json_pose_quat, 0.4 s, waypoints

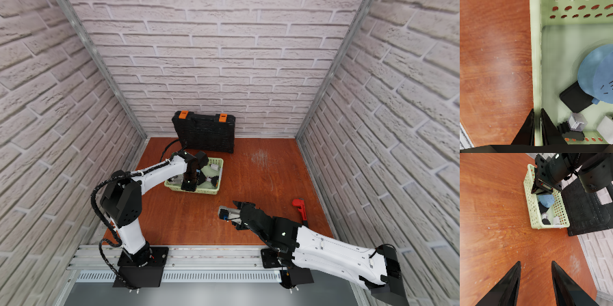R 163 -81 167, 60 54 -58, 78 -25 57, 43. L 291 139 81, 0 16 -99, 100 -10 -2, 10. Camera -48 -61 800, 63 0 -78, 0 -100 1
{"right": {"position": [0.163, -0.081, 0.167], "rotation": [0.011, 0.647, 0.610, 0.457], "gripper": 0.043}, "left": {"position": [0.291, 0.139, 0.081], "rotation": [0.062, -0.739, -0.669, -0.053], "gripper": 0.010}}

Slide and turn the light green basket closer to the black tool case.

{"right": {"position": [0.164, -0.081, 0.168], "rotation": [0.014, 0.648, 0.611, 0.454]}, "left": {"position": [0.296, 0.136, 0.082], "rotation": [0.045, -0.744, -0.664, -0.049], "gripper": 0.000}}
